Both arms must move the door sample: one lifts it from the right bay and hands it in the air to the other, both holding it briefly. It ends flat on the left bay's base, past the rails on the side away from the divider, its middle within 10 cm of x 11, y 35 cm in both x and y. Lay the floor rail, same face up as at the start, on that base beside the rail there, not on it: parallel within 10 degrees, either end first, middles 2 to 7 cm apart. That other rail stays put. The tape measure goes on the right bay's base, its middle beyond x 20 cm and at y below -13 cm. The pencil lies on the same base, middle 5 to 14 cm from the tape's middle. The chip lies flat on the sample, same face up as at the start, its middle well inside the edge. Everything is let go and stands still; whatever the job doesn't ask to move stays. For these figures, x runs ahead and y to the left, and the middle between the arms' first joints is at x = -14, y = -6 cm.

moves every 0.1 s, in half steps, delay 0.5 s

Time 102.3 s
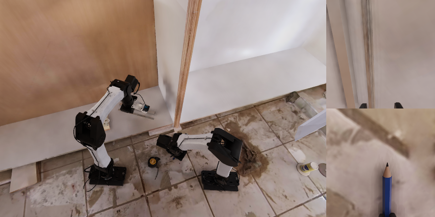C557 R523747327513598515580498440006 L456708380506599511472512405027

R492440497503500507500
R501470494
R501482492
R494482497
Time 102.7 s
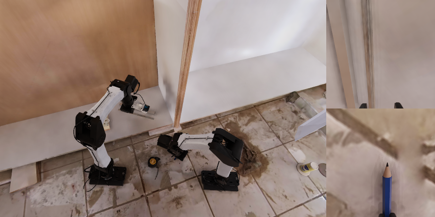C557 R525744326515598513580496440007 L456708380506599511472512405027

R492482499503502507500
R490484498503502507500
R490486500503502507500
R490490498
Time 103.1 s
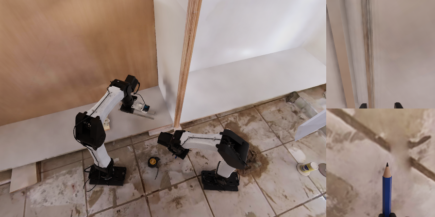C557 R525737326515598513580496440007 L456708380506599511472512405027

R494496499
hold
hold
hold
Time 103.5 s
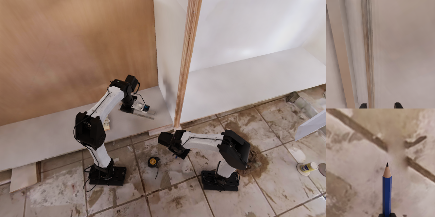C557 R526736326514598513580497440007 L456708380506599511472512405027

R520486513502502502500
R542470527501504504500
R563460538501506504500
R564472531
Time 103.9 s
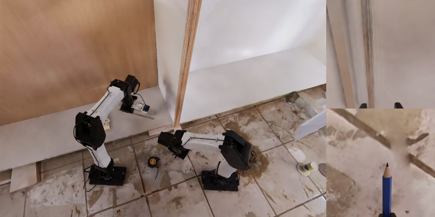C557 R525735326513598514579498439007 L456708380506599511472512405027

R569482523497500495500
R573486524497500495500
R582478531496502497500
R567482525
R561482524496496497500
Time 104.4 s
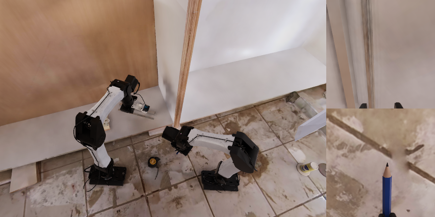C557 R528729331507598516576505435007 L456708380506599511472512405027

R560482530496496499500
R566476543498500502500
R549478536
R537476544502494502500
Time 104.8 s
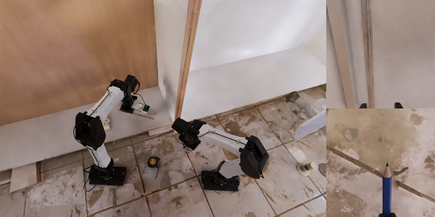C557 R538723337506598517572507431007 L456708380506599511472512405027

R534476554500494502500
R541474571500498502500
R532486556
R519496558496494497500
